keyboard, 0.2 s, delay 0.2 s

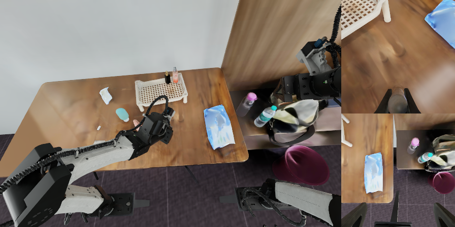R 341 379 285, -3 88 48, 100 1 4, 94. L -57 623 298, 39 70 59, 84 0 -54, 18. Camera 700, -7 86 51, 100 8 0

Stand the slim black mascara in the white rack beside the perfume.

L> f1 x9
